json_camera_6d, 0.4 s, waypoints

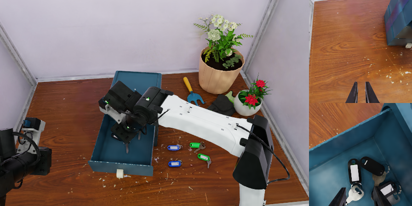R -105 94 685, -39 36 85, 56 -64 53, 37. L -322 147 619, 3 -5 100, 100 5 -3, 13. Camera 776, 0 -65 -76
{"right": {"position": [-0.105, 0.094, 0.685], "rotation": [-0.728, -0.684, -0.048, 0.561, -0.635, 0.531], "gripper": 0.037}, "left": {"position": [-0.322, 0.147, 0.619], "rotation": [0.046, -0.997, -0.054, 0.998, 0.048, -0.030], "gripper": 0.013}}

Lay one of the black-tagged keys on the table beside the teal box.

{"right": {"position": [-0.109, 0.096, 0.682], "rotation": [-0.731, -0.680, -0.061, 0.546, -0.636, 0.545], "gripper": 0.037}, "left": {"position": [-0.325, 0.152, 0.634], "rotation": [0.075, -0.994, -0.080, 0.994, 0.081, -0.068], "gripper": 0.012}}
